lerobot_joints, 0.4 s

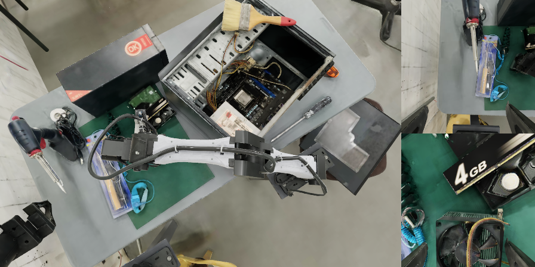R joints 55 147 134 -63 18 76, 360 110 47, 38 2 -93, -37 -91 -17, 92. L joints 13 78 100 -85 6 11, 275 360 313, 46 2 -89, 3 -100 -1, 92. Camera 157 11 796, 17 -10 -98, -52 -86 0
{"right_j1.pos": 54.6, "right_j2.pos": 146.6, "right_j3.pos": 133.7, "right_j4.pos": -63.5, "right_j5.pos": 18.0, "right_j6.pos": 76.4, "right_grip.pos": 100, "left_j1.pos": 13.3, "left_j2.pos": 78.1, "left_j3.pos": 99.7, "left_j4.pos": -84.9, "left_j5.pos": 5.7, "left_j6.pos": 11.0, "left_grip.pos": 100}

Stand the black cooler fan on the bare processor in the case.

{"right_j1.pos": 54.6, "right_j2.pos": 148.3, "right_j3.pos": 133.0, "right_j4.pos": -63.0, "right_j5.pos": 17.8, "right_j6.pos": 76.1, "right_grip.pos": 100, "left_j1.pos": 13.3, "left_j2.pos": 78.1, "left_j3.pos": 99.7, "left_j4.pos": -84.9, "left_j5.pos": 5.7, "left_j6.pos": 11.0, "left_grip.pos": 100}
